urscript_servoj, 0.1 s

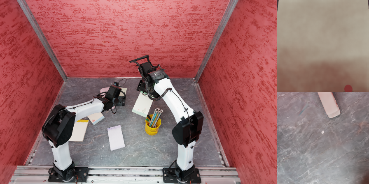R joints 28 109 117 -74 9 47, 403 -127 242, 41 1 -91, -33 -93 -16, 88. L joints -32 110 75 -13 -17 -18, 449 78 107, 69 -10 -72, -13 -99 0, 86. Camera -114 -62 882, 63 0 -78, 1 -100 1
servoj([0.4891, 1.9091, 2.0348, -1.2967, 0.1620, 0.8170]) # right
rq_move(16) # right
servoj([-0.5601, 1.9176, 1.3094, -0.2283, -0.2913, -0.3223]) # left
rq_move(20) # left

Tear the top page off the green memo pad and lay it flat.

servoj([0.3268, 1.7204, 1.9067, -1.3463, 0.0654, 0.5471]) # right
rq_move(129) # right
servoj([-0.5862, 2.2203, 1.7197, -0.3799, -0.3894, -0.4261]) # left
rq_move(32) # left
